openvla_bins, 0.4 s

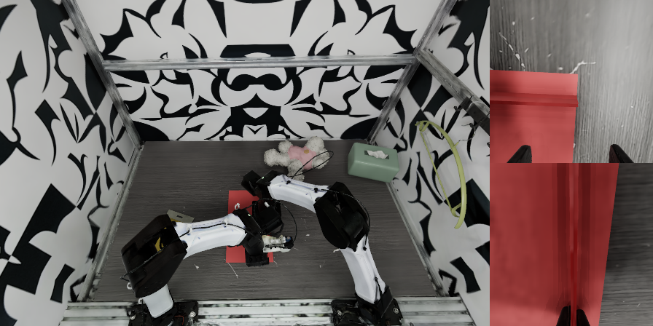R 78 217 941, 2 63 77, 100 -1 -1, 3. L 51 308 817, 22 62 75, 6 76 -65, 52. Camera 883, -1 -63 -77

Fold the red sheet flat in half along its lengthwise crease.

169 131 124 128 128 128 0 134 134 135 128 124 132 143
